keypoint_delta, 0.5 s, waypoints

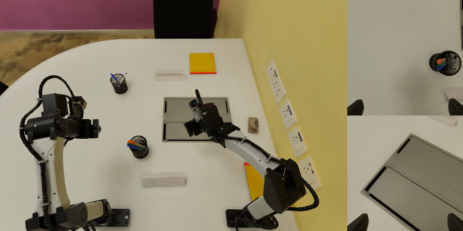R 82 789 483, -39 67 63, 84 -3 54, 90. L -344 661 369, 3 88 47, 100 -2 -1, 94. Camera 975, -1 84 54, 100 1 0

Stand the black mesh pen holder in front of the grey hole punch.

R348527443484510406427516476 L500500500
